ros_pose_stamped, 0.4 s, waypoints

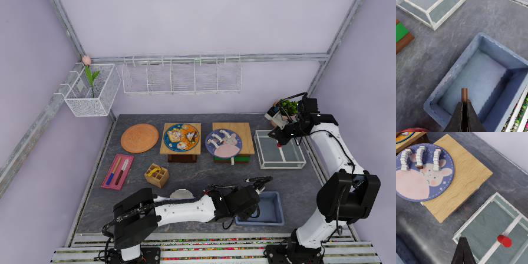R 418 -265 225, 45 44 -78, 70 -72 0, 0. L 172 -142 117, 40 -56 -73, -82 -58 0, 7. Camera -113 52 887, 64 0 -77, -2 -100 -1
right_pose: {position: {x: 0.4180, y: -0.2647, z: 0.2245}, orientation: {x: -0.873, y: -0.353, z: -0.310, w: 0.128}}
right_gripper: {position: 0.0000}
left_pose: {position: {x: 0.1716, y: -0.1421, z: 0.1169}, orientation: {x: 0.824, y: -0.428, z: 0.330, w: 0.169}}
left_gripper: {position: 0.0066}

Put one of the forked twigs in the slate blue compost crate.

right_pose: {position: {x: 0.4180, y: -0.2646, z: 0.2247}, orientation: {x: -0.873, y: -0.353, z: -0.310, w: 0.128}}
left_pose: {position: {x: 0.1720, y: -0.1434, z: 0.1188}, orientation: {x: 0.823, y: -0.428, z: 0.332, w: 0.171}}
left_gripper: {position: 0.0000}
